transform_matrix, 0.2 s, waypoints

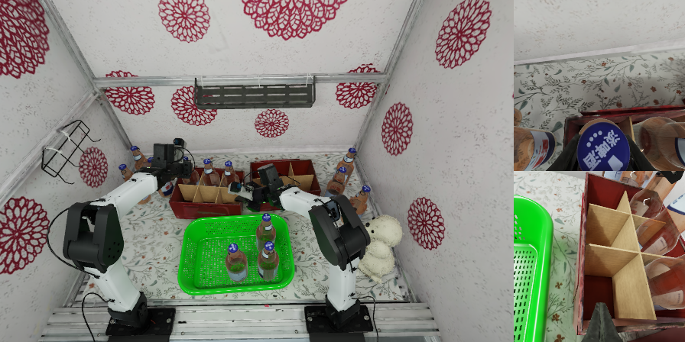R 379 14 135, 22 81 -54, 96 -10 25, 0. L 514 226 185, 77 -13 -63, -15 -99 1, 38. Camera -128 -63 865, 67 0 -74, -1 -100 -1
right matrix: -0.153 0.963 0.224 0.379 0.581 -0.096 0.809 0.014 0.800 0.254 -0.544 0.135; gripper: 0.000
left matrix: 0.623 -0.152 0.768 0.514 -0.087 -0.988 -0.125 0.226 0.778 0.012 -0.629 0.185; gripper: 0.038

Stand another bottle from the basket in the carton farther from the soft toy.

right matrix: -0.119 0.970 0.211 0.374 0.603 -0.098 0.792 0.010 0.789 0.222 -0.573 0.124
left matrix: 0.681 -0.151 0.716 0.507 -0.096 -0.988 -0.117 0.227 0.726 0.011 -0.688 0.156; gripper: 0.064
